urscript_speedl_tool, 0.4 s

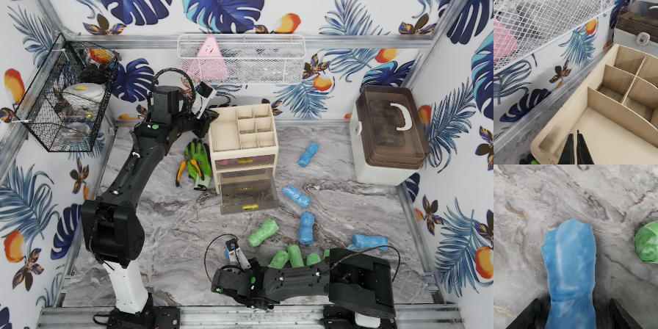R -14 928 235, -20 82 53, 91 -4 40, 64. L -92 649 616, 64 44 63, 69 4 -72, 5. Camera 944, 1 83 56, 100 -1 0

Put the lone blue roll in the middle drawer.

speedl(in_tool([-0.001, -0.001, 0.001, 0.00, -0.01, 0.00]), a=5) # right
rq_move(97) # right
speedl(in_tool([0.001, -0.001, -0.002, 0.00, 0.00, 0.00]), a=5) # left
rq_move(240) # left
